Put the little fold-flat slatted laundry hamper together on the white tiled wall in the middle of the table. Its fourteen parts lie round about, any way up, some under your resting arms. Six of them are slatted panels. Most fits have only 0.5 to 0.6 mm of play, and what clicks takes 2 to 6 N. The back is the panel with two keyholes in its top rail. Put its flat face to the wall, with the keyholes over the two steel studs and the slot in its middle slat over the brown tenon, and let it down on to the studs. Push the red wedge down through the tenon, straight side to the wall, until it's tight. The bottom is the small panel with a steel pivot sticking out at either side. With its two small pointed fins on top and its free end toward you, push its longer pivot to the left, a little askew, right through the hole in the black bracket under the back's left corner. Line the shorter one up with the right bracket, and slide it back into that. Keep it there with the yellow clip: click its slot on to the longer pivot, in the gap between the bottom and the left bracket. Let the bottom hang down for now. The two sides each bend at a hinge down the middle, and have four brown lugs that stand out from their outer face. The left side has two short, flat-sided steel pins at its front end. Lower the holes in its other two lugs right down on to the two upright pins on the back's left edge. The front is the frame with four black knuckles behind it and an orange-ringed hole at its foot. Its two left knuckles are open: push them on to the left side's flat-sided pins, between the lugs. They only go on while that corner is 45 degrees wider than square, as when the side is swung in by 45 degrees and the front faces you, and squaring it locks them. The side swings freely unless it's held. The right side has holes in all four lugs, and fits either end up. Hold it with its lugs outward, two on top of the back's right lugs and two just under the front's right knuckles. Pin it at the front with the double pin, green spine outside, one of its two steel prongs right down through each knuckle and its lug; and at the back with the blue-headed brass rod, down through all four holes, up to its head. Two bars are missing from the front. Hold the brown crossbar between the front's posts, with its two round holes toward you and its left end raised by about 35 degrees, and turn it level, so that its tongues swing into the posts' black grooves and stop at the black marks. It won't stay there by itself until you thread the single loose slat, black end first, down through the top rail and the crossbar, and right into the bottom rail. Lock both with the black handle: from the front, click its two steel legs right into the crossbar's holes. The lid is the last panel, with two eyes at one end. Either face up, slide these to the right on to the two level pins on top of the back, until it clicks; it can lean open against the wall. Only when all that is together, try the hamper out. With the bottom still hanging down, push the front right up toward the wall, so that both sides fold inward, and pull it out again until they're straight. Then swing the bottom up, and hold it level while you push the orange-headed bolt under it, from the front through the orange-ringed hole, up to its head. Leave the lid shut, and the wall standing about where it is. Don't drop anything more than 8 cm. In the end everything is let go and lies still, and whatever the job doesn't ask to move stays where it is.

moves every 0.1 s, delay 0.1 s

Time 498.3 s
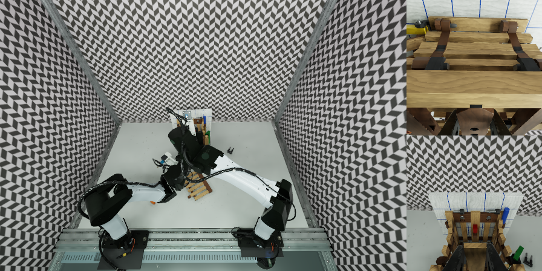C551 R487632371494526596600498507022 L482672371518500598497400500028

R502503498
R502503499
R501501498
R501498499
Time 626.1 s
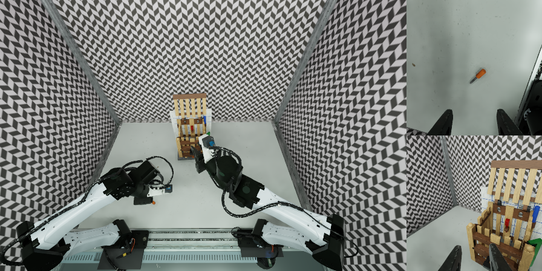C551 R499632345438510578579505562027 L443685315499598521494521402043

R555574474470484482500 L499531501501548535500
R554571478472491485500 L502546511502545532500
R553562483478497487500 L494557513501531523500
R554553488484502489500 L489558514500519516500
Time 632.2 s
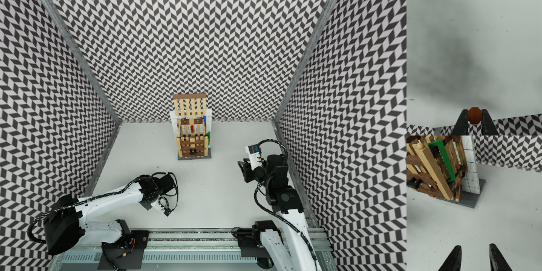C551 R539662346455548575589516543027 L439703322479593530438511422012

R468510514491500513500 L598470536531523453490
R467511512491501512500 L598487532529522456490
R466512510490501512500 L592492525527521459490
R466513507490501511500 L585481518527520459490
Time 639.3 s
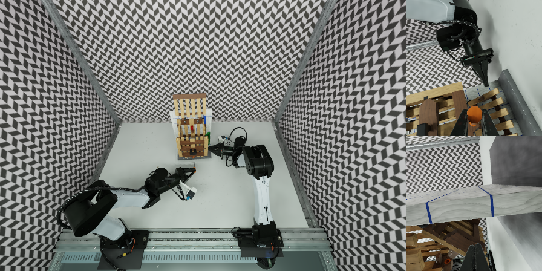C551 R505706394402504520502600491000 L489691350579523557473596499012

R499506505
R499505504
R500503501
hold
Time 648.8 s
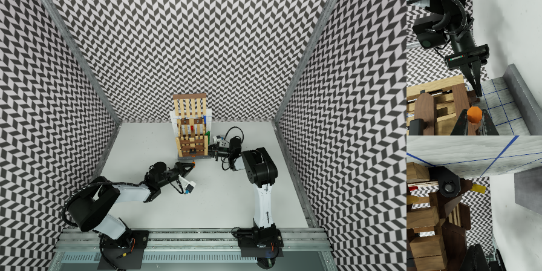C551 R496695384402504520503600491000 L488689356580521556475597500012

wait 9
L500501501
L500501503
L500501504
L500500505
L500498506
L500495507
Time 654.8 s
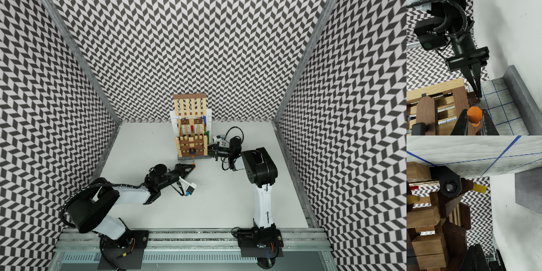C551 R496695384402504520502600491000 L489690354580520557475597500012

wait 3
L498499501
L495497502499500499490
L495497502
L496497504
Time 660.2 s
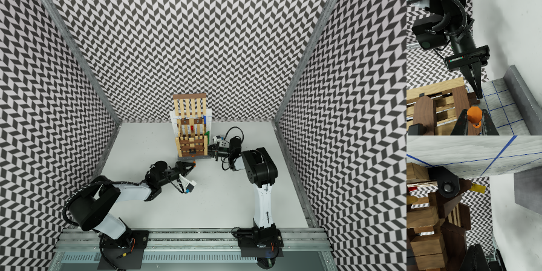C551 R496695384402505520503600491000 L488690358579522558474597499012

L503498484500504498490
L504499483500505498490
L504499483500505498490
L504499483500505498490
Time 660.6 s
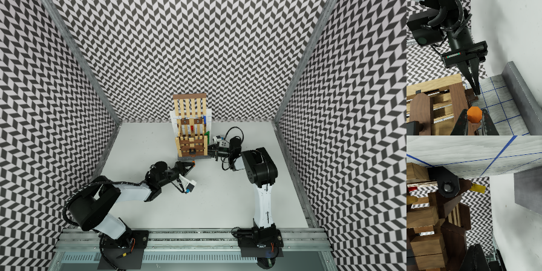C551 R496695384402505520503600491000 L488690358578521558474597499012

L504499484500505499490
L504498488499504499490
L506496492500504498490
L505497494500504499490
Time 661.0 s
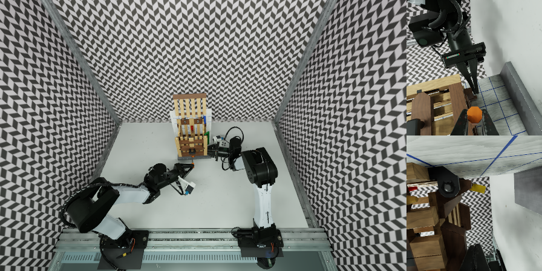C551 R496695384402504520503600491000 L487690355579521558474597499012

L504499496500503499490
L503499496
L502499497
L502499498
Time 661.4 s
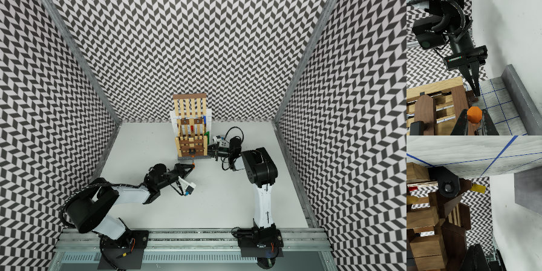C551 R496695384402504520503600491000 L488690355580521557475597500012

hold
hold
hold
hold
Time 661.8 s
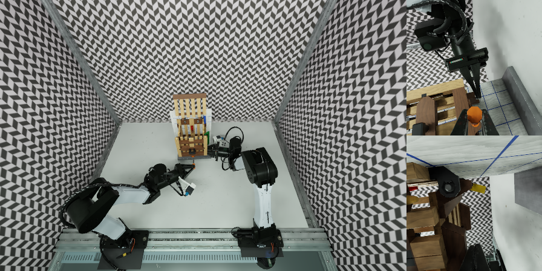C551 R496695384402504520503600491000 L488690354580520556475597500012

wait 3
L498502503
L497503505
L495504508
L496504507
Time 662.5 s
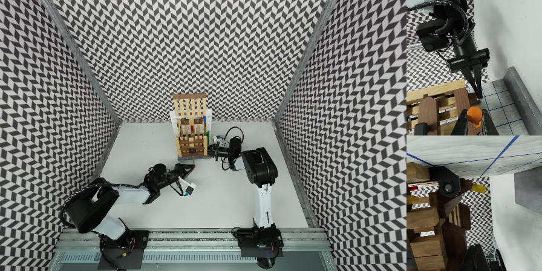C551 R496695384402504520503600491000 L489689354581519555476597501012

L496505507
L498505505
L498504505
L498505505
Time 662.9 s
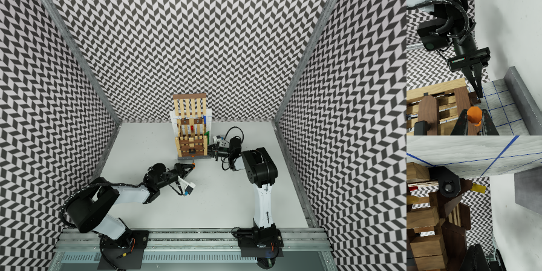C551 R496695384402504520503600491000 L488689355581519555476597501012

L498504505
L499501503
L500498502
L501497501
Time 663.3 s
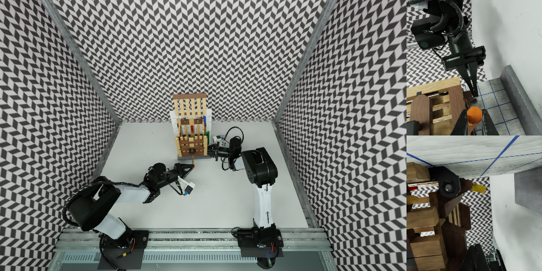C551 R496695384402504520503600491000 L487691355581521555475597499012

L501497501
L501497501
L501497501
hold
hold
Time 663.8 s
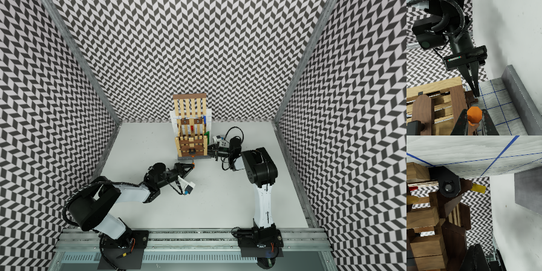C551 R496695384402504520503600491000 L488690356581520556476597500012

hold
hold
L499499501
L498499503
L499499502
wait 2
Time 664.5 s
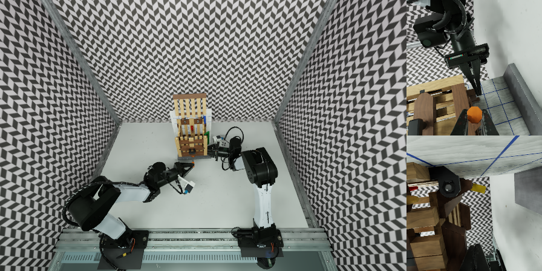C551 R496695384402504520503600491000 L487689356580520556476597501012

hold
hold
hold
hold
hold
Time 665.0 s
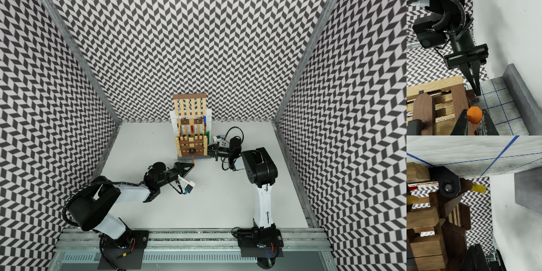C551 R496695384402504520503600491000 L487690356581520556475597500012

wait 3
L499499502
L499499504
L499499505
L499499505
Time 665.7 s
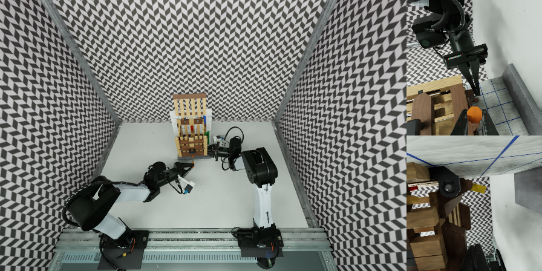C551 R496695384402504520503600491000 L487689357581520556476597500012

L500501505
L499501506
L499501507
L499501507
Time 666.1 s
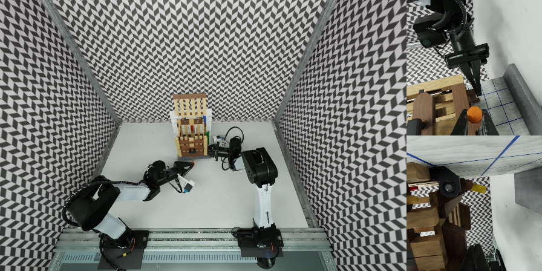C551 R496695384402504520503600491000 L487689357581520555476597500012

L499501507
L499501506
L499501505
L499501505
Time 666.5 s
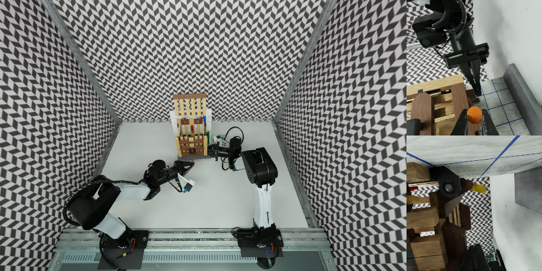C551 R496695384402504520503600491000 L487689358581521554475597500012

L499501505
L499501504
L499501503
hold
hold
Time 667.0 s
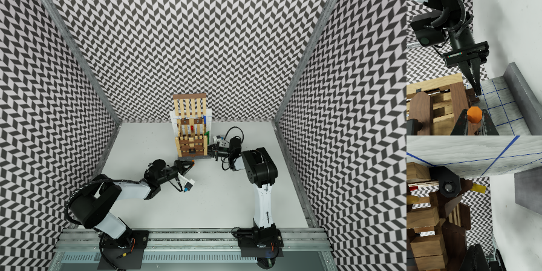C551 R496695384402504520503600491000 L487690359581520555476597500012

hold
hold
L499499503
L499498505
L498498508500499501490
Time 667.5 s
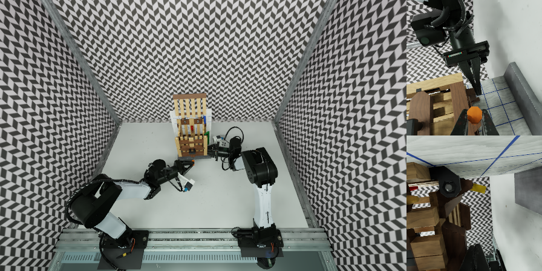C551 R496695384402504520503600491000 L487690359581520555476597500012

L498498510
L498498511
L497498512
L497498512
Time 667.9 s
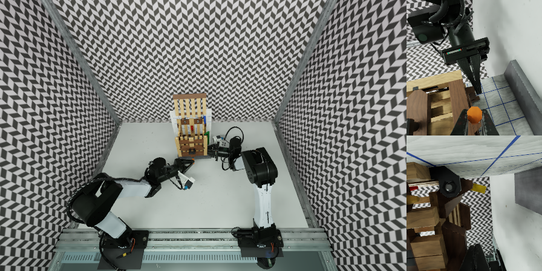C551 R496695384402504520503600491000 L487689362581521555475597500012

L497498511
L498498508
L498498509
L497497510
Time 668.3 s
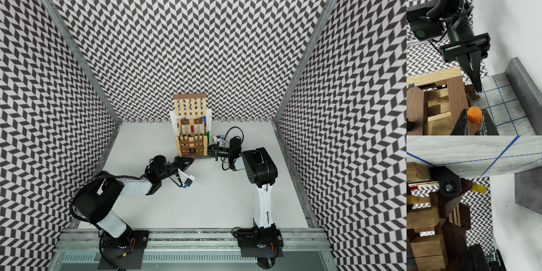C551 R496695384402504520503600491000 L487689364581521555475597500012

L497497509
L498498506
L498497504
L498498503
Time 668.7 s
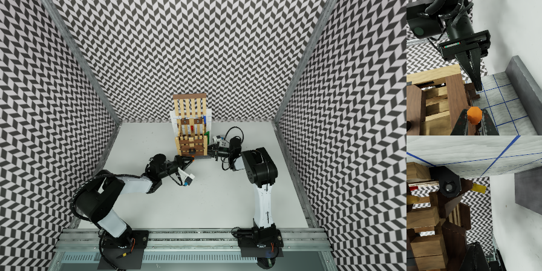C551 R496695384402504520503600491000 L487689365581521555475597500012

L498497503
L498498504
L498498503
L498498503
L498498503
L498498503
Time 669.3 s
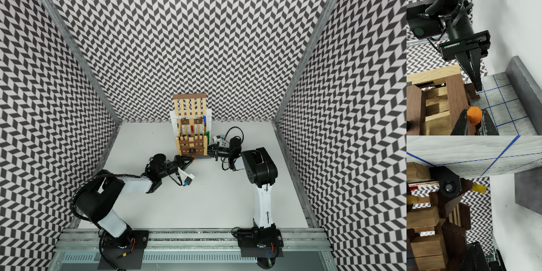C551 R496695384402504520503600491000 L487689365581521554475597500012

L498498503
L498498503
L498498503
L498498503
L499498503
L499498503
R501501501 L500498501500499500514
R503501503500501500500 L501499498500501500512
R503501503 L501499498500501500510
R503501503 L505502492499504500500
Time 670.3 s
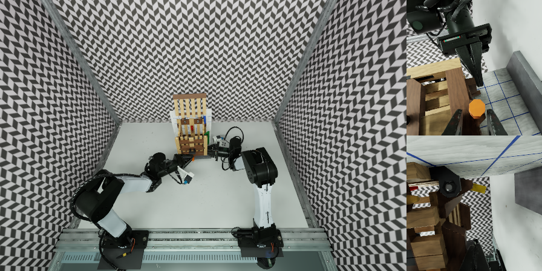C551 R496695384402504520503600491000 L486689367580521556475597500023

R503505503 L500501488499504500500
R504509503 L495499485499504500500
R514509499 L485497479498504500500
R522508496500499499500 L479496473498504500500
R521508494 L484500473498504500500
